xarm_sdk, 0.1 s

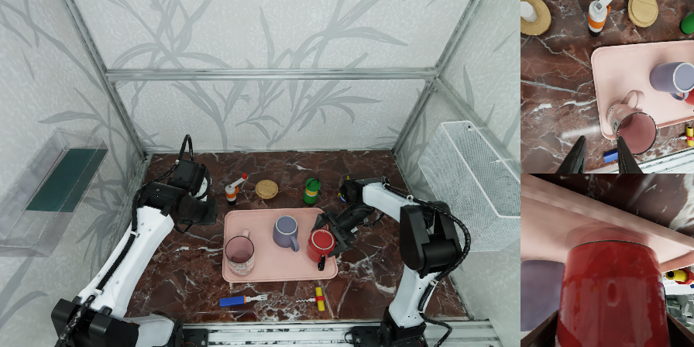R 265 -148 79, -31 62 -72, -90 -44 1, 86. L 282 200 224, 37 -20 -91, -10 -98 18, 29. Camera -116 57 889, 64 -1 -77, -1 -100 0
right.set_servo_cartesian([265.3, -148.4, 78.9, 179.5, 44.2, -64.2])
right.set_gripper_position(758)
left.set_servo_cartesian([281.7, 200.0, 223.6, 168.8, -22.4, -1.4])
left.set_gripper_position(257)

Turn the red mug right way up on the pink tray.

right.set_servo_cartesian([279.1, -142.3, 146.5, 203.9, 33.1, -36.9])
right.set_gripper_position(396)
left.set_servo_cartesian([275.3, 146.5, 276.1, 154.0, -11.4, 15.6])
left.set_gripper_position(263)
